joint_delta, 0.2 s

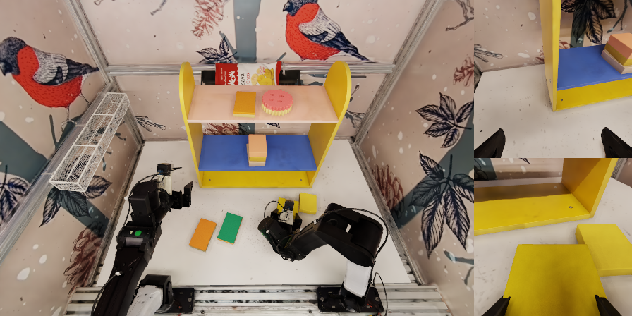R joints 54 108 32 25 61 46, 304 -142 31, 87 -29 -40, -30 -95 4, 72. L joints -4 44 37 -13 9 3, 306 261 256, 91 -19 -37, -20 -98 0, 93. Camera -122 57 898, 64 0 -77, 0 -100 -1

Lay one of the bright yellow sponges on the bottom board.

R506453525539489443459 L500500500500500500501
